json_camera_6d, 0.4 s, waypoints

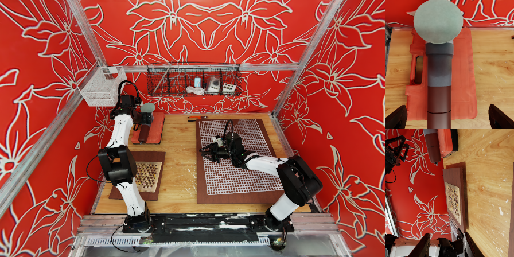R 52 130 836, -92 7 38, 31 72 63, 34. L -298 -54 928, 3 3 100, 100 0 -3, 89. Camera 872, -1 -65 -76
{"right": {"position": [0.052, 0.130, 0.836], "rotation": [0.228, -0.695, 0.682, 0.306, 0.716, 0.627], "gripper": 0.034}, "left": {"position": [-0.298, -0.054, 0.928], "rotation": [0.006, -1.000, 0.029, 0.999, 0.005, -0.034], "gripper": 0.089}}

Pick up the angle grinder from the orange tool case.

{"right": {"position": [0.143, 0.070, 0.829], "rotation": [0.346, -0.701, 0.623, 0.031, 0.672, 0.740], "gripper": 0.034}, "left": {"position": [-0.310, -0.055, 0.983], "rotation": [0.021, -0.985, 0.174, 0.999, 0.014, -0.046], "gripper": 0.090}}
